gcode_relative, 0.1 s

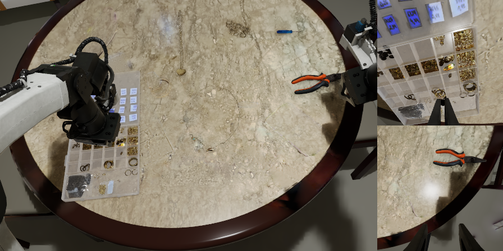R 420 -287 167, 39 14 -91, 34 -94 0, 40. L 349 253 69, 3 -2 -100, -9 -100 2, 5. Camera 10 -17 727, 50 10 -86, 5 -99 -9

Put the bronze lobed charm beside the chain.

T1 G91 G1 X0.0 Y0.0 Z0.0 A0.0 B0.0 C0.0 S40.4
T2 G91 G1 X0.8 Y-10.8 Z0.1 A-0.1 B-0.2 C-1.8 S1.7
